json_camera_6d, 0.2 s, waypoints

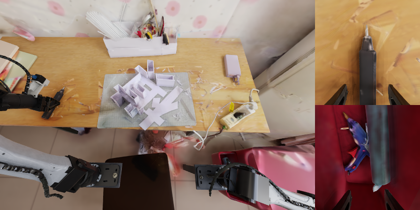R 502 513 854, 27 36 89, 96 -16 -23, 51. L -507 -15 599, 12 -1 99, 97 23 -12, 63. Camera 1291, -1 -40 -92
{"right": {"position": [0.502, 0.513, 0.854], "rotation": [-0.063, -0.918, 0.392, 0.960, -0.163, -0.228], "gripper": 0.051}, "left": {"position": [-0.507, -0.015, 0.599], "rotation": [0.223, -0.974, -0.034, 0.967, 0.226, -0.118], "gripper": 0.063}}

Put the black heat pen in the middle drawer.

{"right": {"position": [0.517, 0.505, 0.818], "rotation": [-0.061, -0.913, 0.404, 0.952, -0.174, -0.251], "gripper": 0.051}, "left": {"position": [-0.505, -0.011, 0.610], "rotation": [0.215, -0.976, -0.030, 0.968, 0.217, -0.126], "gripper": 0.063}}
